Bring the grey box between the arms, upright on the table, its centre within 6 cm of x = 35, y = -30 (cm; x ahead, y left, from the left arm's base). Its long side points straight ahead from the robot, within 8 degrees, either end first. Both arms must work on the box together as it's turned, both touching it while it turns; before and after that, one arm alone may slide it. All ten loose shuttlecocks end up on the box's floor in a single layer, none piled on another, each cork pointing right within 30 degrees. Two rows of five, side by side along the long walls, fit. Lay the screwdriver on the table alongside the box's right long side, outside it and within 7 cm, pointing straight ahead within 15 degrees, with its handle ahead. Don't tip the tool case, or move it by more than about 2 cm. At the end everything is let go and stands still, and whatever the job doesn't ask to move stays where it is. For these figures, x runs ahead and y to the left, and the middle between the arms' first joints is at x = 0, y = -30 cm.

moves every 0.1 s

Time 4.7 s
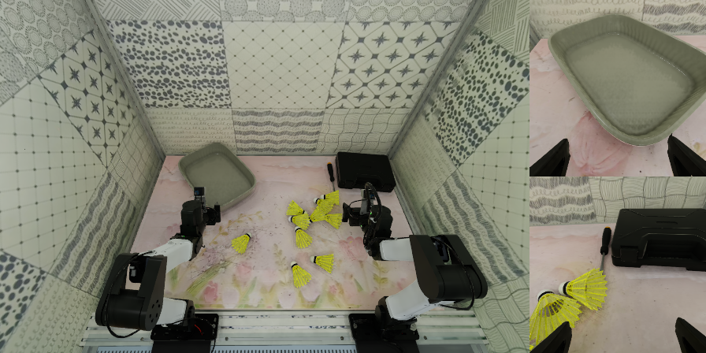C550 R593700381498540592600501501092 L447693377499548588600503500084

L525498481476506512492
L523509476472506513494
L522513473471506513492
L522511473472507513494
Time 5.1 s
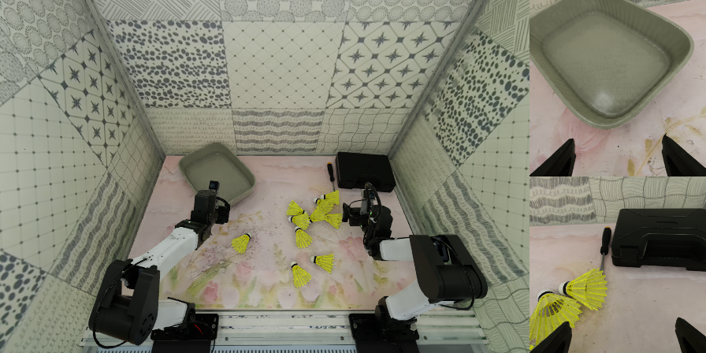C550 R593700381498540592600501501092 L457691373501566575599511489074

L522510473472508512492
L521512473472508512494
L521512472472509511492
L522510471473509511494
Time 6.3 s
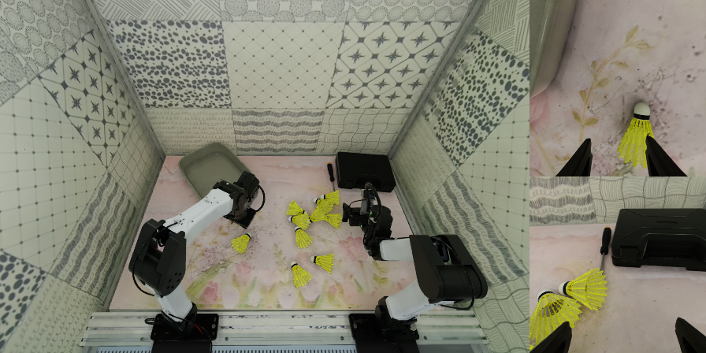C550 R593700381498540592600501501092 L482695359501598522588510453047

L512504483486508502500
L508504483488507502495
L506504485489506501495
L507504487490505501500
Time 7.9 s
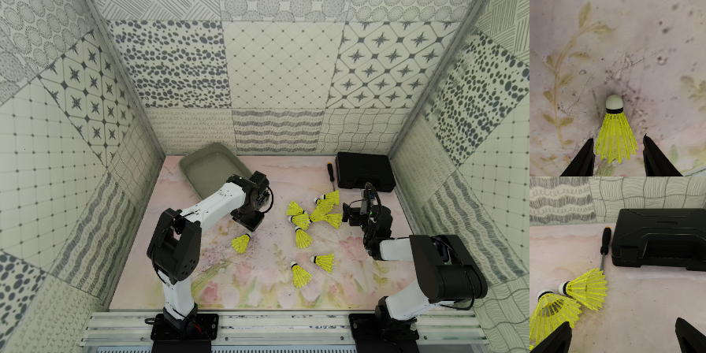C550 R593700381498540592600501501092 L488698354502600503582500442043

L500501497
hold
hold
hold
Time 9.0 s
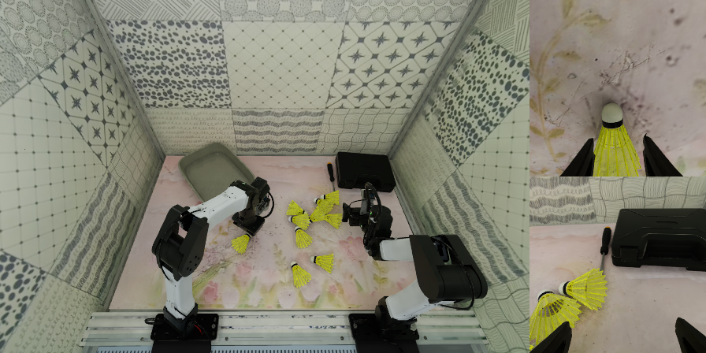C550 R593700381498540592600501501092 L488707354501600501581500442043

L498527505502496499500
L498524505502496499500
L497517504502497499500
L497515504501497500500
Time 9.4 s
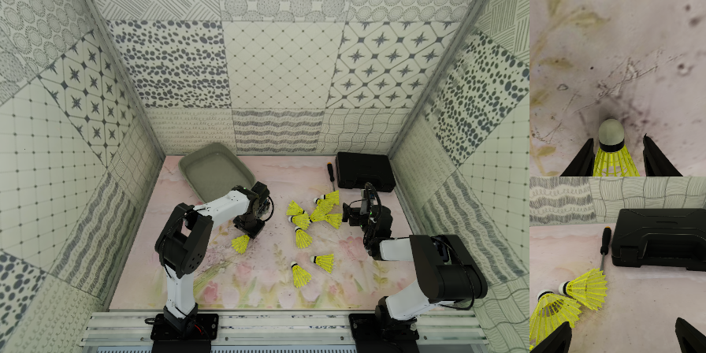C550 R593700381498540592600501501092 L489713354502600502581500442043

L496514503501497500500
L495515502500497500500
L494514500500497500500
L494513500500497500500
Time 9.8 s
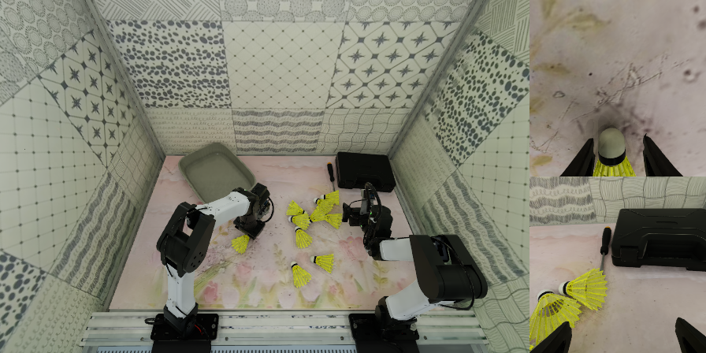C550 R593700381498540592600501501092 L489715355502600502581500442043

L494514500500497501500
L495514500500497501500
L495512500499497501495
L494509499499497501495
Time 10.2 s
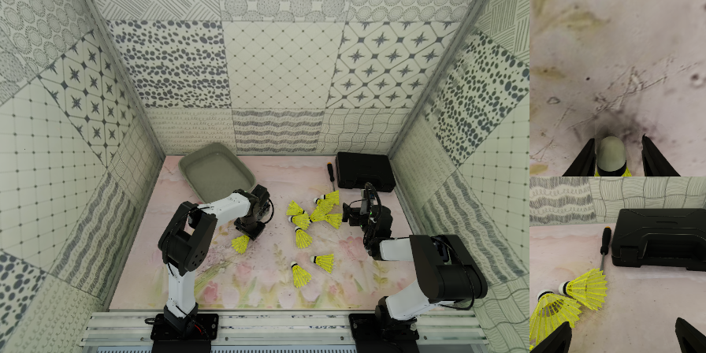C550 R593700381498540592600501501092 L489718355502600502581500442039

L494507499500497501492
L494505500500497500494
L494505499500497500500
L494505499500497501500
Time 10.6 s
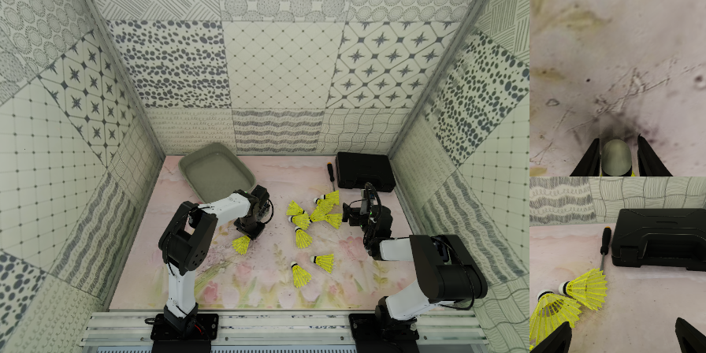C550 R593700381498540592600501501092 L489718355502600502582500442033

L495504499
L497501500
L498500501500498500495
L498500501500499500495
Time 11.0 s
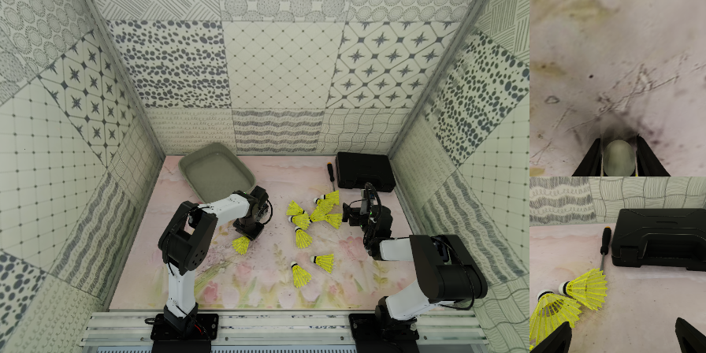C550 R593700381498540592600501501092 L488719355501600502583500444029

L499500500500499500492
L500500500500500500492
L500500499500500500492
L500500499500501500492
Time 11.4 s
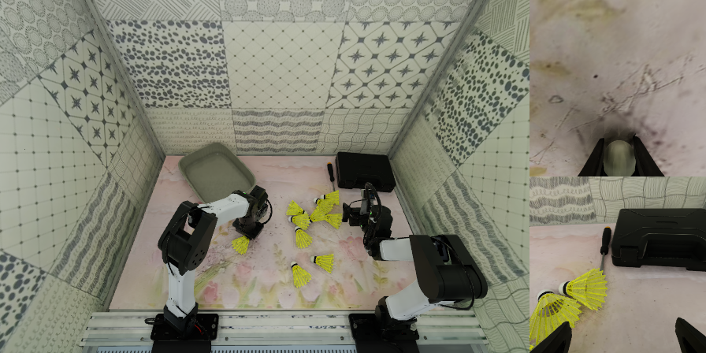C550 R593700381498540592600501501092 L487719355501600502583500445024

L500500499500501500495
L500500499500501500495
L500500499500500500506
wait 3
L500484499
L500469499
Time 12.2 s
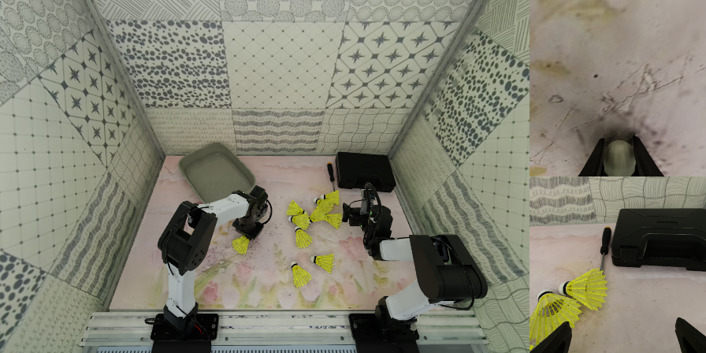C550 R593700381498540592600501501092 L487719354501600501583500445024

L500446500
L502424504
L493421518504503499500
L481430526503506501500
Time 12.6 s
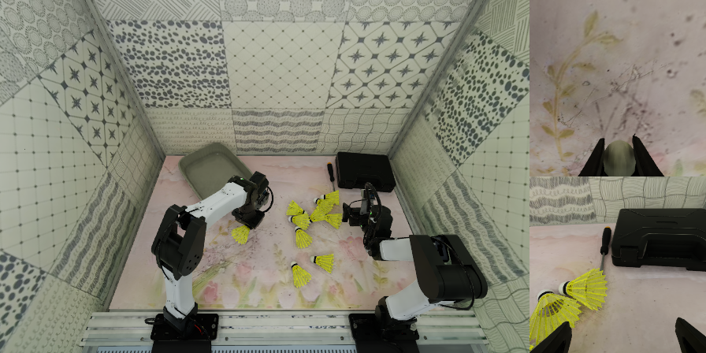C550 R593700381498540592600501501092 L488700359503600506583501444024

L470458530502508503500
L466481530500510505500
L469499530499512506500
L480504522499511506500
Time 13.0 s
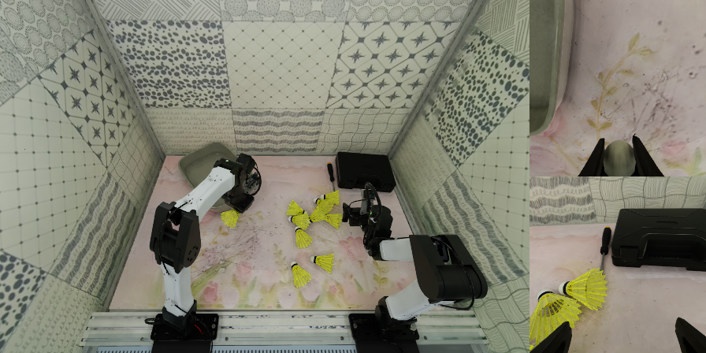C550 R593700381498540592600501501092 L478693370502600507580503440024

L482501527501511504500
L481496532503512503500
L477496541505512503500
L479498533504509503500
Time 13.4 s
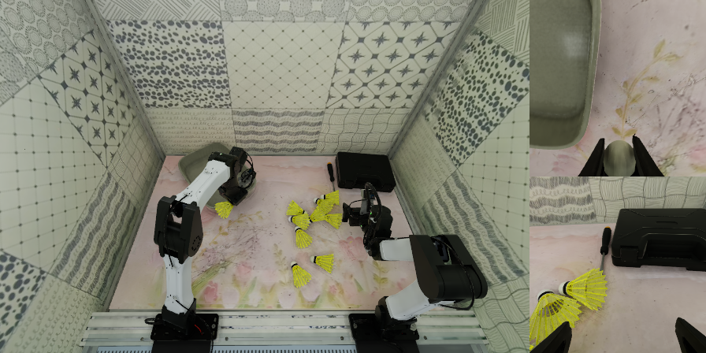C550 R593700381498540592600501501092 L472693379500600510575506434024

L480499531503510504500
L481499534504511504500
L478498541505511504500
L480499532503509503500
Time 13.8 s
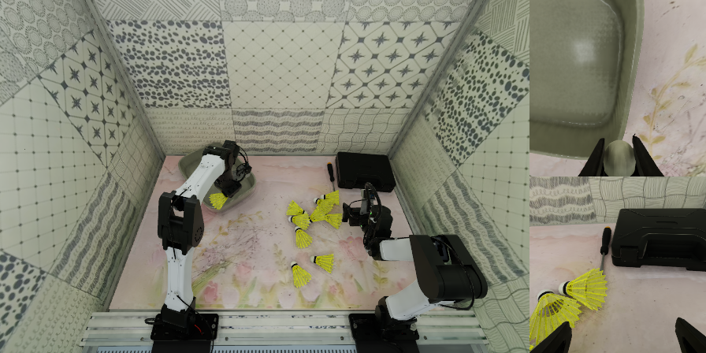C550 R593700381498540592600501501092 L466694389499599514570511429024

L479500532503509503500
L480501532503510504500
L478503538503511504500
L481503530502509504500
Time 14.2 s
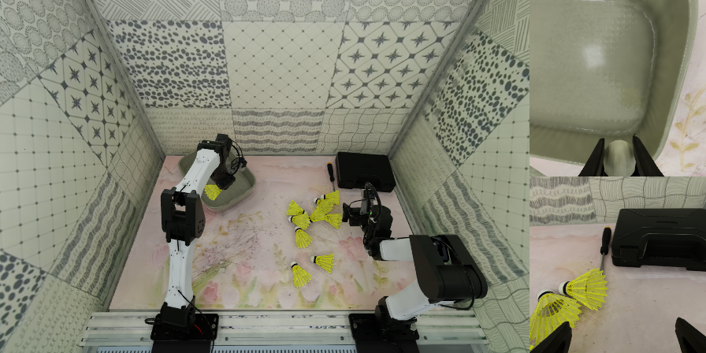C550 R593700381498540592600501501092 L459695400497598517565515425024

L482513525500508504500
L484522522499508503500
L486526522499508503500
L489530517498506502500
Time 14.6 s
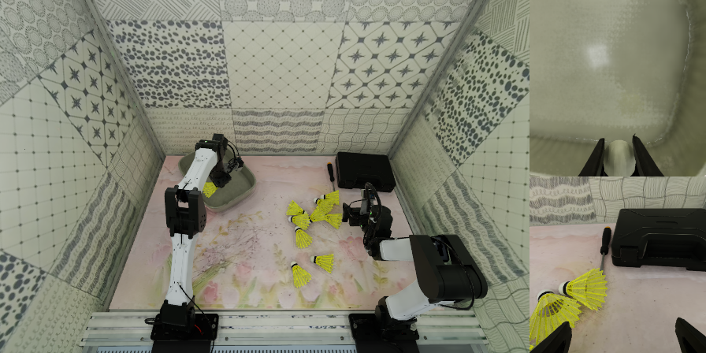C550 R593700381498540592600501501092 L454702405495599515560514421024

L493528513499505502500
L497517511501504501500
L499515510501503501500
L499518507
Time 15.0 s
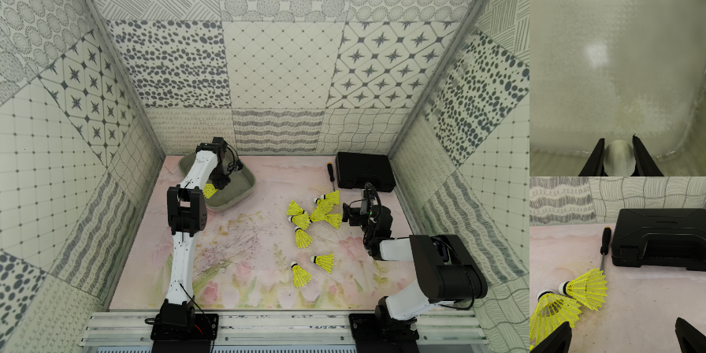C550 R593700381498540592600501501092 L454707407495599514558514420024

L499522505
L498520504
L498517505499501501500
L499515506
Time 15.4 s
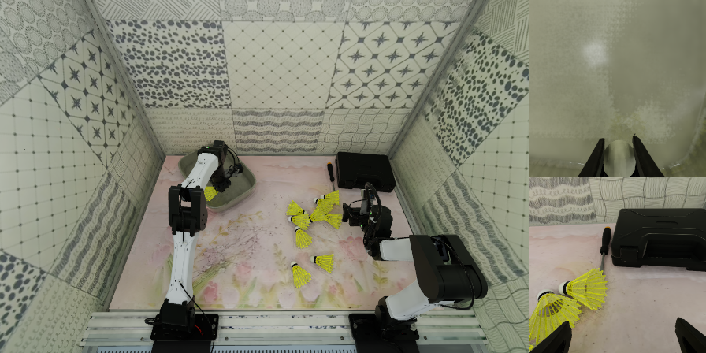C550 R593700381498540592600501501092 L454712407495599513558513419024

L498515505
L498514505
L498514505499501501500
L498513504
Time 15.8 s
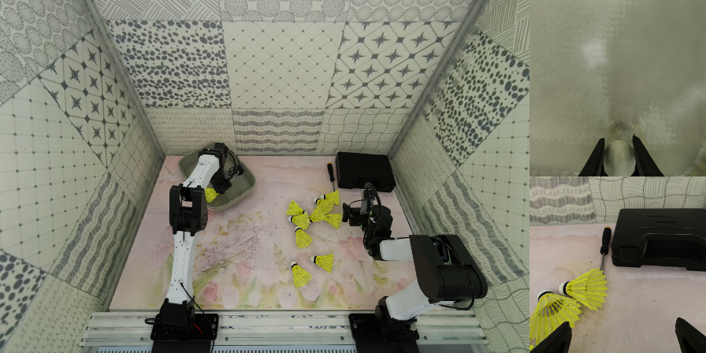C550 R593700381498540592600501501092 L454715407495599511558512419024

L498510505
L498505505
L499502506
L499501506
L498501506
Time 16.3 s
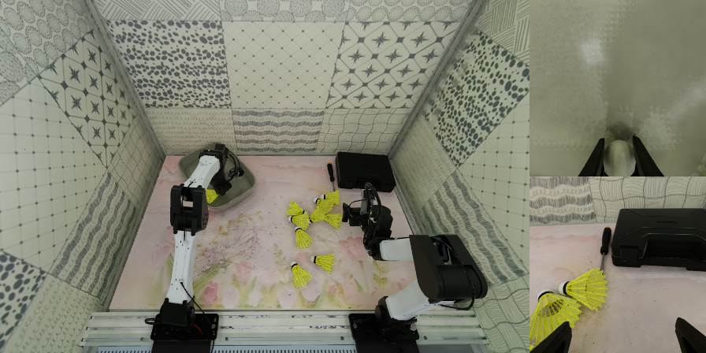C550 R593700381498540592600501501092 L453717407495599511557512419024

L499501506
L499501504
L499501502
hold
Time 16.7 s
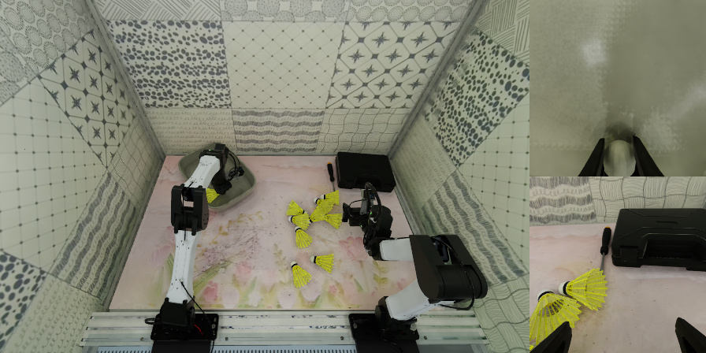C550 R593700381498540592600501501092 L453717407494599511557512419024

hold
hold
L499500501500500500514
L499500501500500500513
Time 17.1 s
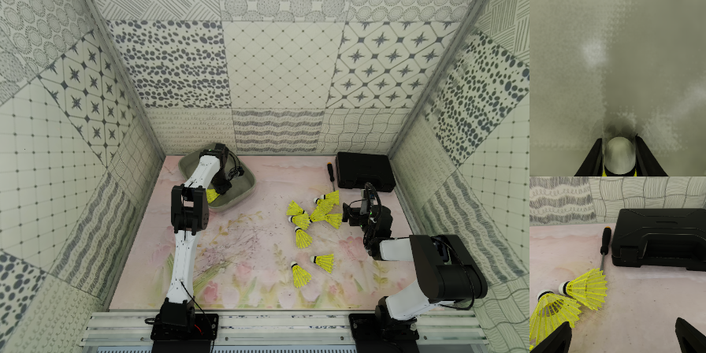C550 R593700381498540592600501501092 L453717408494599512557513419032

L499500500500500499508
hold
hold
L501500498
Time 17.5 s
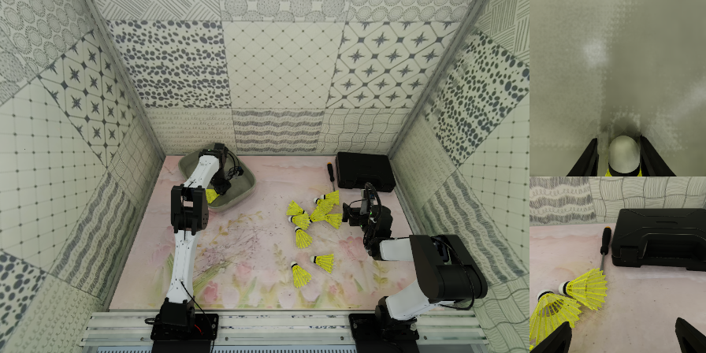C550 R593700381498540592600501501092 L453717408494599512557513419036

R494496500495497496500 L502486498501500499500
R487492500490495491500 L502472497503500499500
R484489501487493488495 L503458497505500499500
R483488501486491487495 L504443497507500499500
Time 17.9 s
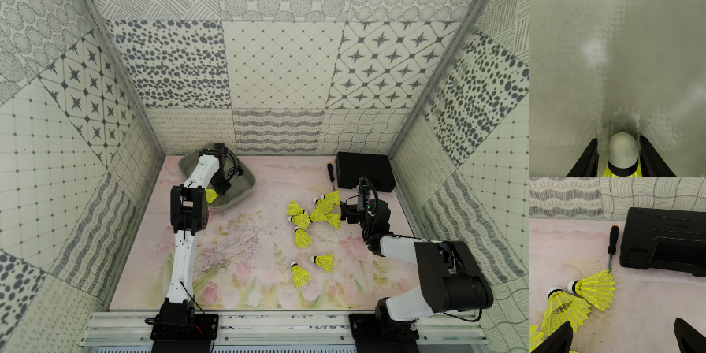C550 R588696383495546589600496507089 L453715408494599511557513419036

R488498497484493487494 L504435498509500499500
R489506493482493487493 L512434491509499500500
R487506492481491486494 L519440482507499501500
R489502494484492488500 L520452478505498501500
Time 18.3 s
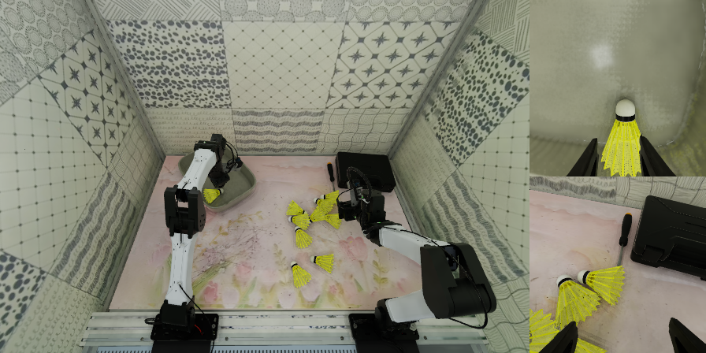C550 R584696383493559581598487517081 L454700406494598518557518420036

R489500495485491488500 L527472471502498502500
R489502493485491488500 L529488467500496503500
R489504493485491489500 L528496468499495504500
R487506494483489488495 L530496472501495504500
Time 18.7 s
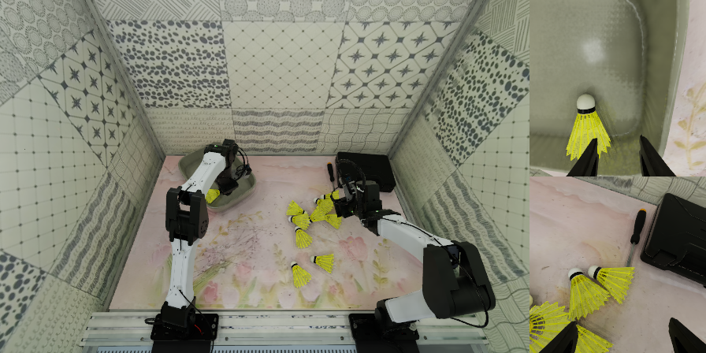C550 R579694383492568573594481528080 L463700395491599512556515418036

R486509493482487488495 L530494475503494504500
R488508493484489489494 L523490480505494503500
R487508491483487489492 L513486490506495501500
R484508491481485489494 L504483499507495500500
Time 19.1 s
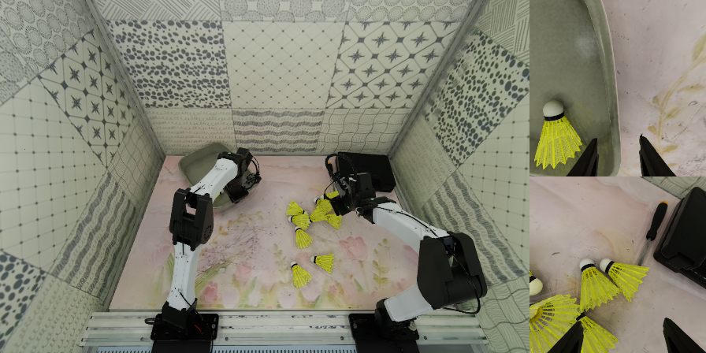C550 R575694384491578562588477542070 L471703388487599510556516419036

R481507492480482489494 L500482503507496500500
R479507491479481489500 L499483502506496500500
R479509487478479490493 L499484501505497500500
R479510485477478491495 L499484500504497500500
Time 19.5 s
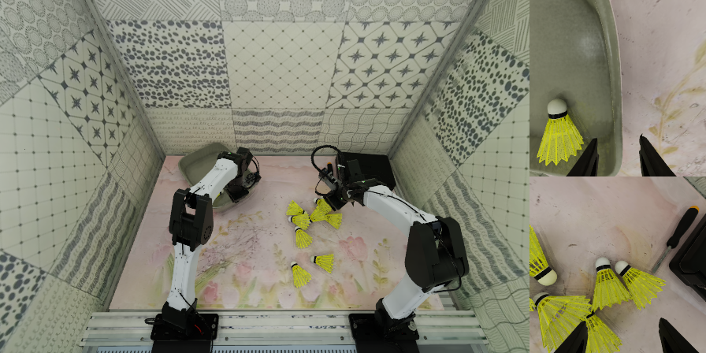C550 R568694386490587548577476560062 L471701388487598512558518420036

R479510484476478493493 L500486500504498500500
R479510483476477494500 L500491500
R478510482476476495494 L500497499
R478510480476476496500 L500502499
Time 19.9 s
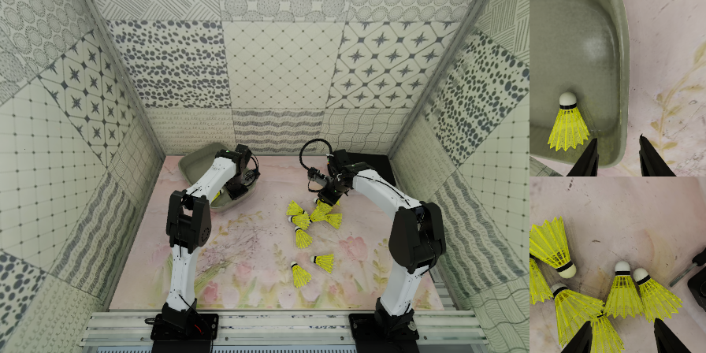C550 R561695387487594530561484577054 L470698389487598516559521422036

R478511479476475497494 L500503499
R478510478476475498495 L500503499
R480511477477477500493 L500502500
R482510477478479500500 L500502500
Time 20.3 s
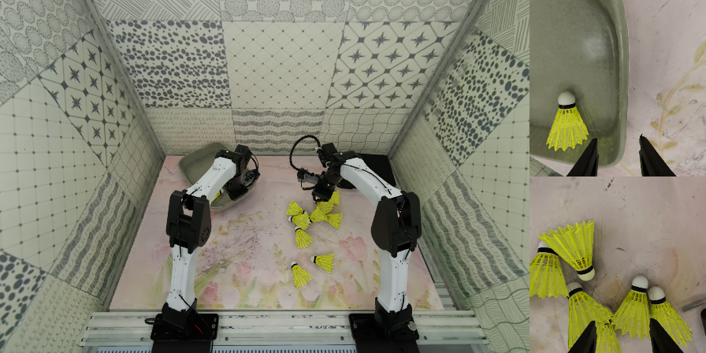C550 R554697388484598512543495590046 L470698389487598515559520422036

R486509476480482501500
R490507477483486500500
R492506477485489501500
R492506479486490501500
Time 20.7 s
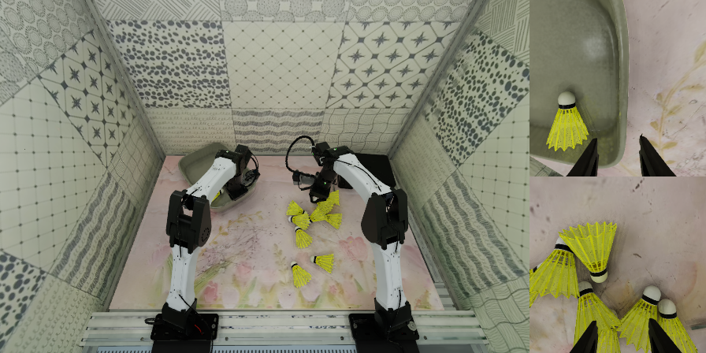C550 R551699386483599501532504595045 L470698389487598515559520422036

R491506481486490502500
R490507482486489502500
R491507482486490502500
R494505481488493501500
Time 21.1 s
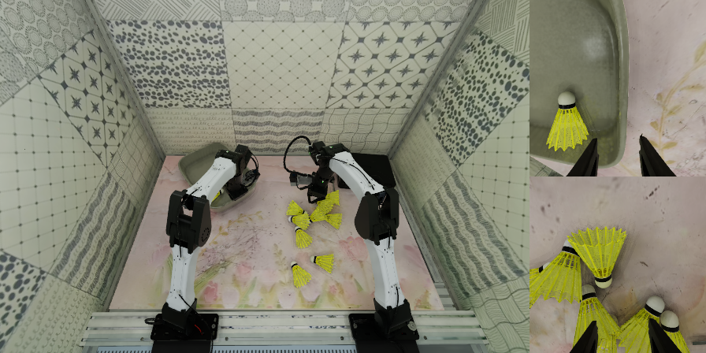C550 R549700387482598494524510597045 L470698389487598515559520422036

R497503480490495500500
R498502481491497500500
R498502483492497500500
R498502484492498501500
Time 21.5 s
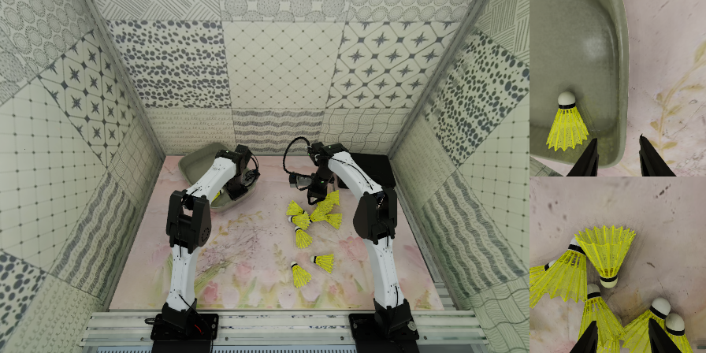C550 R549701385482598491522513597045 L470698389487598515559520422036

R498502486493498500500
R499502490495499500500
R499501494497499500500
R500500498
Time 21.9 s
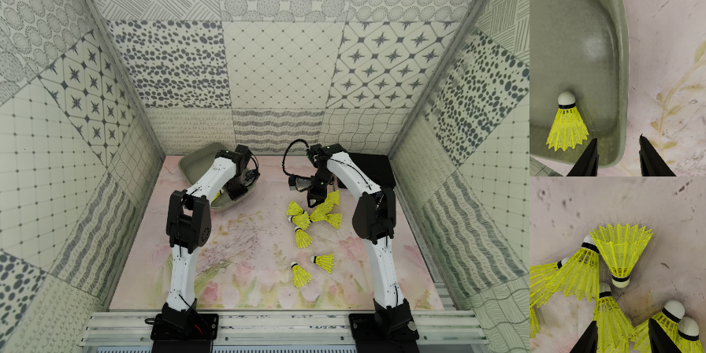C550 R548701381482597486520518596045 L470698389487598515559520422036

hold
hold
hold
hold
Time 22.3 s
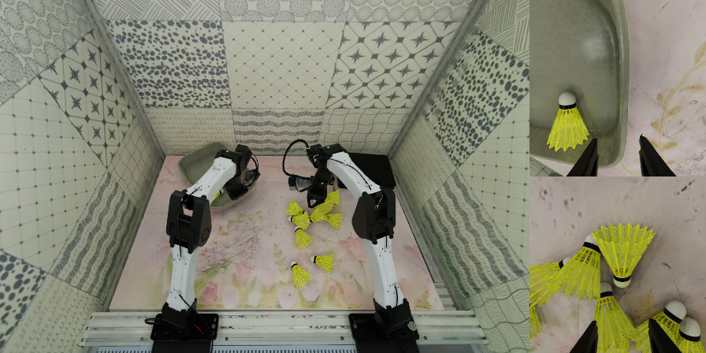C550 R548701381482597485520519596045 L470698389487598516559521422036

hold
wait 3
L499510501
L499517503
L498523503
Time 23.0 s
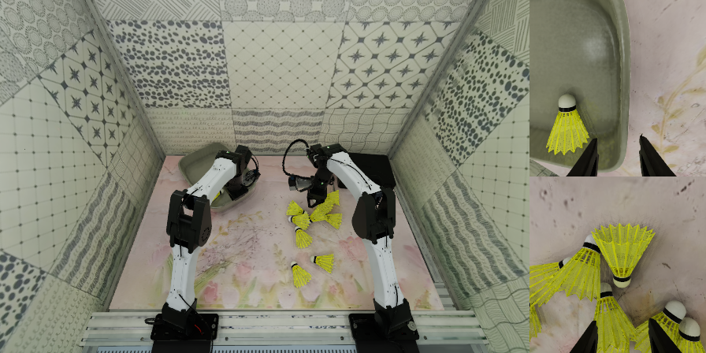C550 R548701381482597485520518596045 L470700389487598516559521422036

L498525502
L498523501
L497518502
L497515502
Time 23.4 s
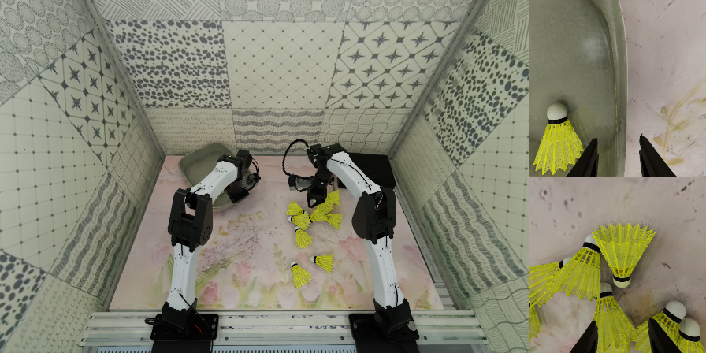C550 R548701381482597485520518596045 L471705390487598516559521422036

L496513502
L495514501
L495515500
L495515499
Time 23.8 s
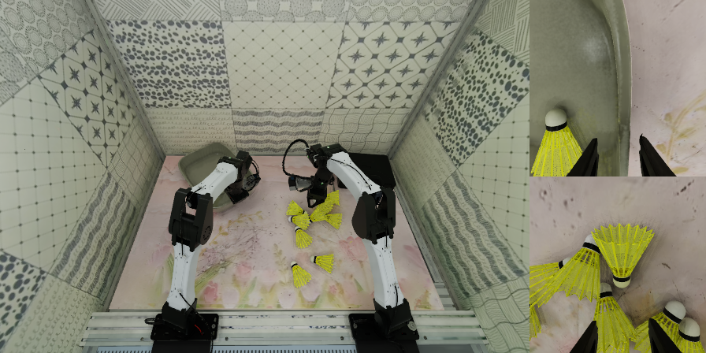C550 R548701381482597485520518596045 L471707391487598516559521422036

L495512499
L496509498
L495507498499500500495
L495507497499500500495
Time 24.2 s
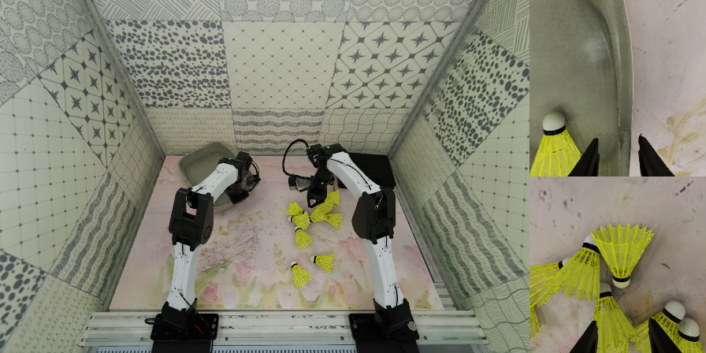C550 R548701382482597485520518596045 L471709391487598517559521422033

L495507497498500500492
L496506497498500500492
L497503498499500500492
L499503498499500500492
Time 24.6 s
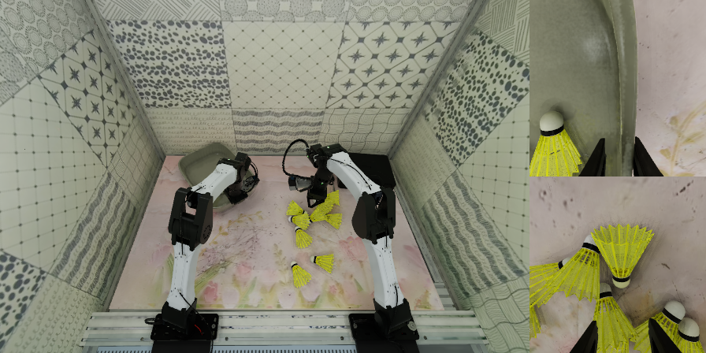C550 R548701382482597485520518596045 L469710391486598516559521422022

L500502498499500500492
L501500500500500500492
L501500500500500500493
L500500500500500500494
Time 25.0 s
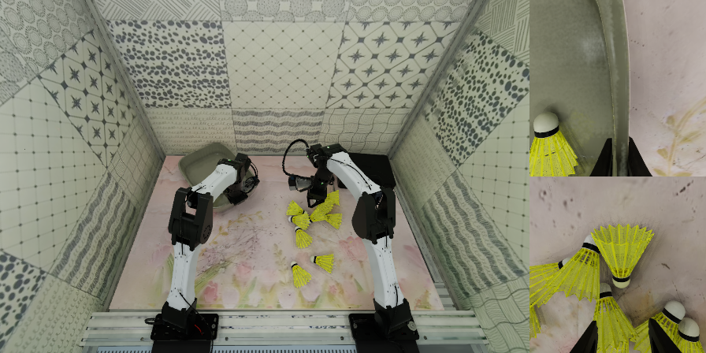C550 R548701382482597485520518596045 L470710390487598514559519421011

L500500501501500500495
L499499502501500501495
L499499503501500501495
L499499503502500501495
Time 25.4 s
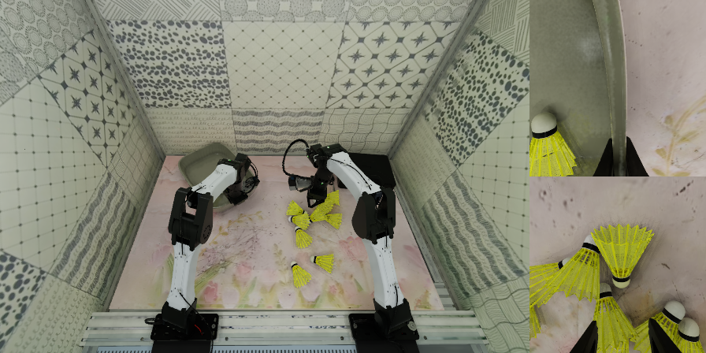C550 R548701382482597485520518596045 L470710390488598514559518421009

L499499503502500501506
L499500503
L499499503
L499499502
L499499502
L499500502
L499499503
L499499502
L501499498
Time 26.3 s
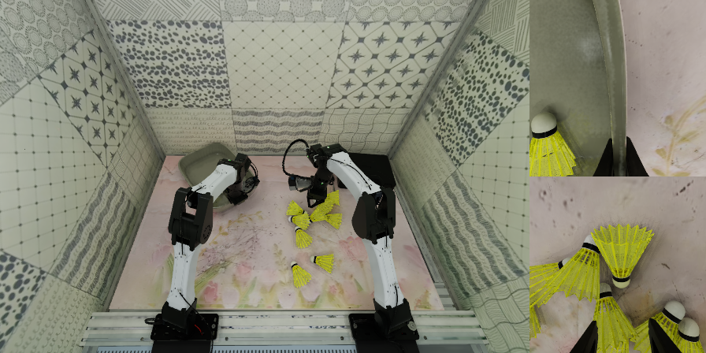C550 R548701382482597485520518596045 L470710390488598514559519422009

L503500492
L506500483
L508500473
L512500463
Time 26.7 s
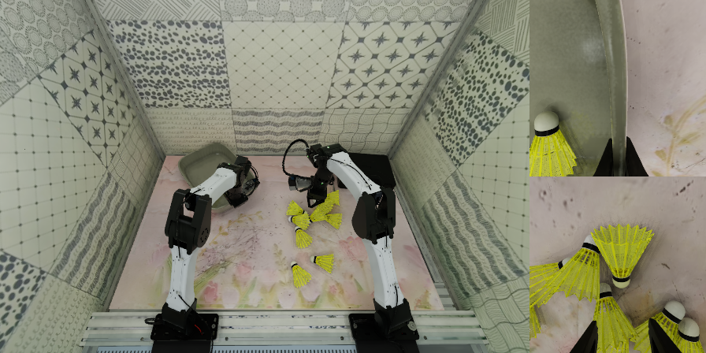C550 R548701382482597485520518596045 L470710387487597519559523422009

L516499454497499500500
L518499451496499500500
L519499450496499499500
L518499451496498499500
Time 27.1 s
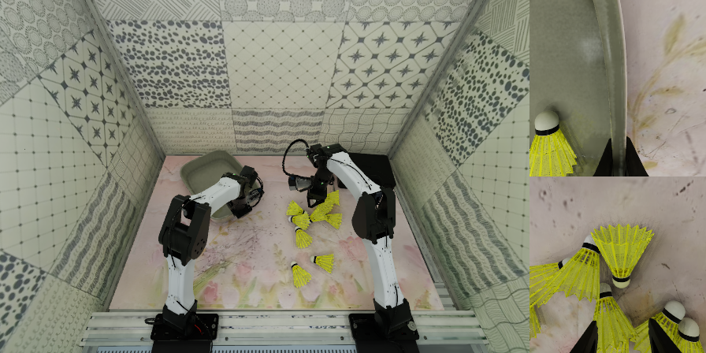C550 R548701382482597485520518596045 L475711376486597519558524422009

L517499450497498499500
L516499450497498499500
L516499450497498499500
L516499451497497499500
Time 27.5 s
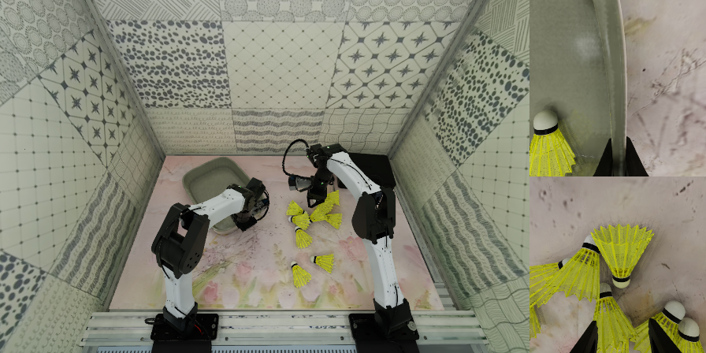C550 R548701382482597485520518596045 L479711363486597519557524421009

L515498451497497499500
L515498451497497499500
L514498450496497499500
L514498451497496499500
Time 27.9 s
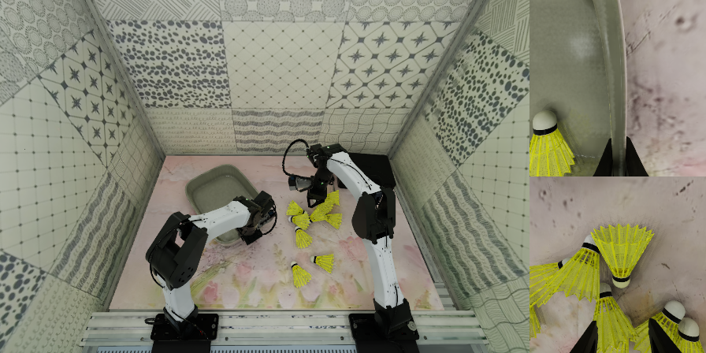C550 R548701382482597485520518596045 L485711351486597519556524421009

L513498450497496499500
L512498449496496499500
L511497450496496499500
L509498452496495499500
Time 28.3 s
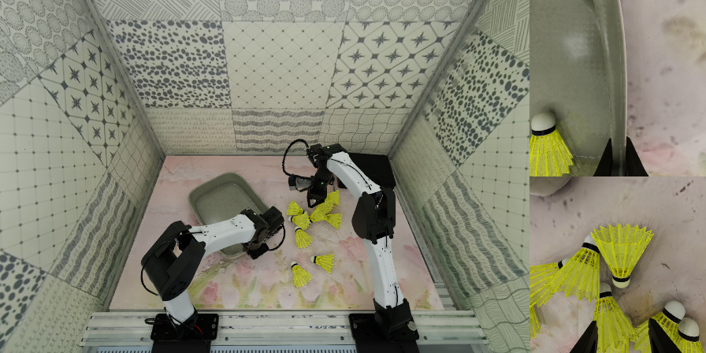C550 R548701382482597485520518596045 L490711338487597520556523420009

L507497455496495499500
L504497462497495500500
L502497467497495500500
L501497471497496500500
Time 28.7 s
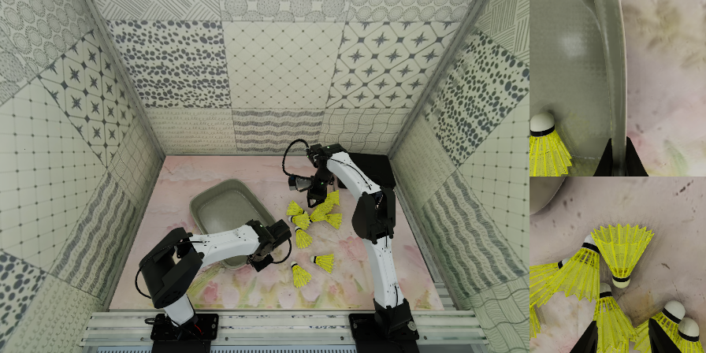C550 R548701382482597485520518596045 L494711329487597519557523421009

L500497473497496500500
L499497476496496500500
L498497478496496500500
L497497480497497501500
